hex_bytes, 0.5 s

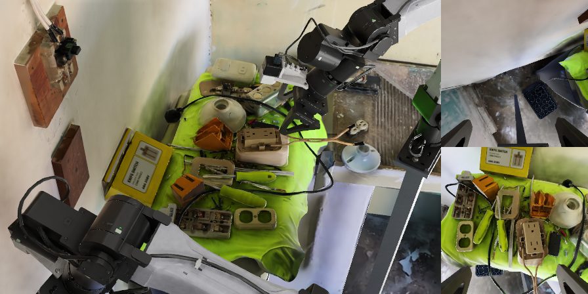R 127 909 912, -61 79 3, 3 -1 100, 92. L -204 795 445, -36 89 26, 54 -3 84, 92. Camera 1092, 0 74 67, 100 0 0

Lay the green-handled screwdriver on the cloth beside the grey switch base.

80F74987583181B7B3000800800800800800800000
